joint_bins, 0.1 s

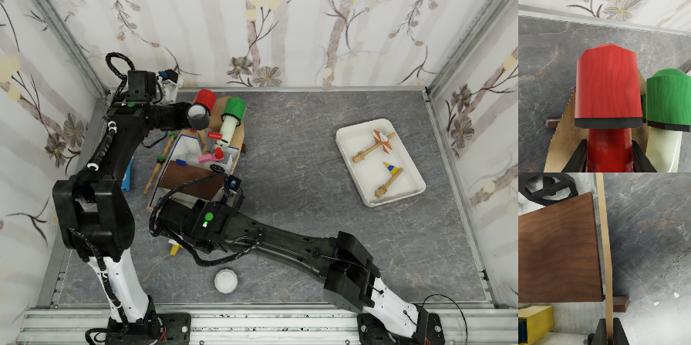R joints 69 132 124 -60 30 92, 264 151 103, 54 7 -84, -38 -87 -31, 7. L joints -1 120 101 -35 35 -7, 525 210 152, 47 -57 -67, -27 -82 50, 39. Camera 2 36 858, 45 0 -89, 0 -100 0

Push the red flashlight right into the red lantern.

128 128 128 128 128 128 0 129 125 118 141 130 128 0
